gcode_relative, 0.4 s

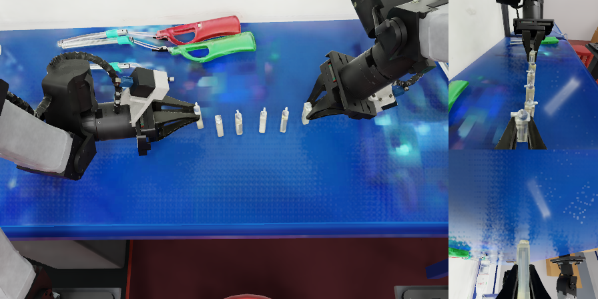R 307 -96 51, -9 60 -79, -99 -17 -2, 14. L 297 95 71, 18 -97 -18, -98 -18 2, 13. Camera -32 15 702, 39 4 -92, 0 -100 -5

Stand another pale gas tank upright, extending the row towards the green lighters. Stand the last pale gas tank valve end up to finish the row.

T1 G91 G1 X2.6 Y-0.7 Z1.5 A-0.5 B-1.3 C-0.2 S0.0
T2 G91 G1 X0.1 Y0.0 Z0.7 A0.0 B0.0 C0.0 S0.0
